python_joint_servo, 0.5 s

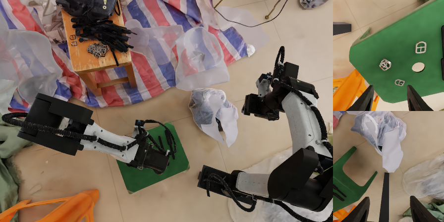R joints 2 93 63 -62 -1 -6, 269 -300 459, -3 1 -100, 14 -99 -1, 58. L joints -89 105 49 -37 0 -104, 1 44 351, 0 4 -100, 25 -97 -4, 47. Camera -4 4 1239, 22 -2 -98, 32 -94 9
right.servo_j([0.031, 1.627, 1.105, -1.078, -0.009, -0.110])
right.gripper.move(0.058)
left.servo_j([-1.562, 1.832, 0.861, -0.642, -0.001, -1.814])
left.gripper.move(0.047)

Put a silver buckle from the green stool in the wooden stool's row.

right.servo_j([0.003, 1.642, 1.138, -1.082, 0.002, -0.180])
left.servo_j([-1.678, 1.943, 0.891, -0.531, 0.000, -1.739])
left.gripper.move(0.048)
